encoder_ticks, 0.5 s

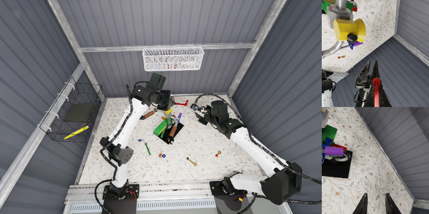R joints 21 73 62 -21 -3 -44, 370 -155 256, 78 35 -52, 62 -54 57, 27. L joints -33 111 136 -72 21 -105, 358 -4 349, 33 -65 -69, 79 -22 58, 7. Camera -118 74 898, 64 -1 -77, -3 -100 -1
2288,2880,2754,1811,2016,1553,27,1671,3315,3591,1226,2292,850,7

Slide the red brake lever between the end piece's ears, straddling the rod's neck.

2290,2880,2755,1809,2018,1554,25,1673,3320,3602,1225,2297,849,0
